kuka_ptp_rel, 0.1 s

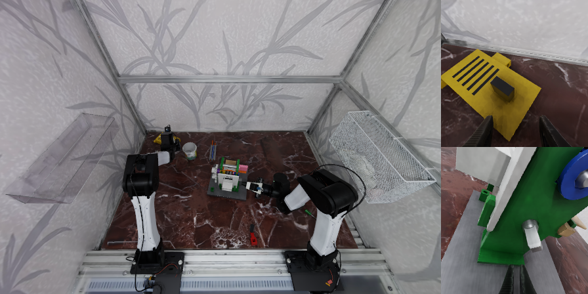R joints 20 115 27 68 -44 -45, 320 -67 56, 41 88 -25, 84 -25 49, 8. L joints 3 131 83 15 -7 -6, 604 348 53, 83 15 -54, 19 -98 2, 50. Camera -51 61 800, 64 -1 -77, -1 -100 0

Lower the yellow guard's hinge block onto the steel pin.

R: PTP_REL {A1 0.00, A2 0.00, A3 0.00, A4 -0.05, A5 0.00, A6 0.00}
R: GRIP(7.8)
L: PTP_REL {A1 0.04, A2 0.04, A3 0.04, A4 0.07, A5 0.09, A6 -0.01}
L: GRIP(51.1)
